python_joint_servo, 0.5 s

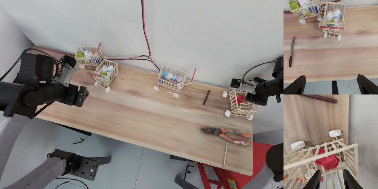R joints -8 128 117 -70 -5 -93, 470 -353 100, 15 9 -98, 99 -9 14, 41. L joints 5 66 70 -67 4 7, 263 325 225, 45 -2 -89, -5 -100 0, 88. Camera 109 33 751, 35 9 -93, 25 -97 0
right.servo_j([-0.131, 2.234, 2.043, -1.228, -0.095, -1.623])
right.gripper.move(0.041)
left.servo_j([0.086, 1.149, 1.229, -1.174, 0.076, 0.127])
left.gripper.move(0.088)

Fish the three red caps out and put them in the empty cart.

right.servo_j([-0.186, 1.988, 2.037, -1.348, -0.162, -1.630])
right.gripper.move(0.040)
left.gripper.move(0.089)
